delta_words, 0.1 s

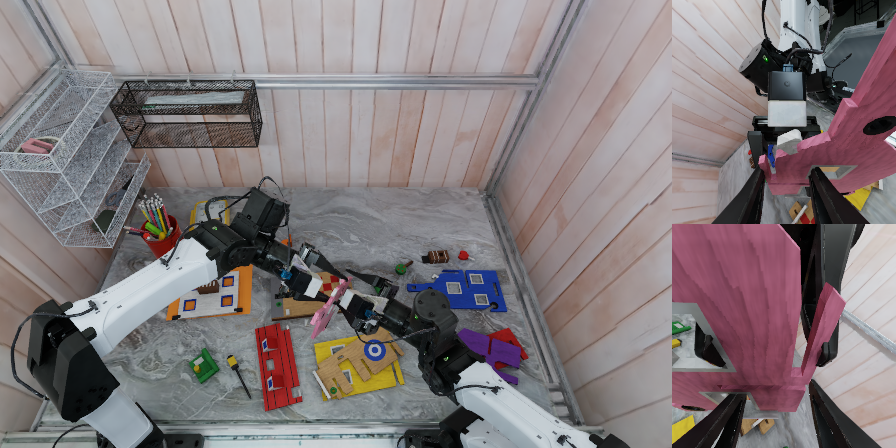R 20 642 367, -80 7 59, 46 -56 69, 60. L -2 591 337, 88 36 -30, -46 55 -69, 43. Camera 877, 0 77 64, 100 0 0

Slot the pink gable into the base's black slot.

R down 1 near 1 tipaway 0 close 1 L tipaway 0 close 12
